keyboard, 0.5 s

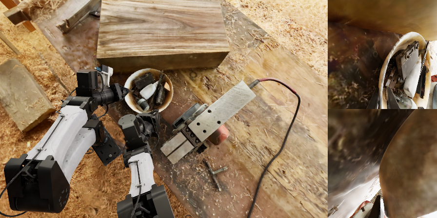R -14 699 203, 40 51 77, -27 -74 62, 12. L -145 694 293, 56 68 46, 77 -64 0, 13. Camera 748, 2 95 30, 100 -2 0

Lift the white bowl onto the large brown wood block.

R> d1 x12 L> a1 f1 s1 x13
